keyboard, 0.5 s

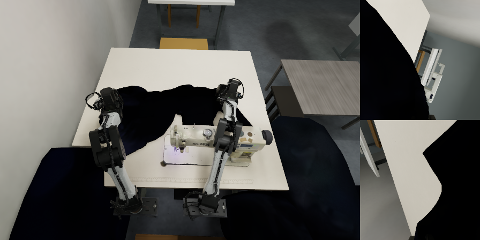R 256 835 744, -14 51 85, -15 84 -53, 9. L -363 768 657, -25 34 91, -33 -91 25, 8. Camera 953, 1 85 52, 100 -2 0

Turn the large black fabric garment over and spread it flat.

R> f26 s4 k4 e1 j1 z25 L> a1 f2 w4 k1 x8
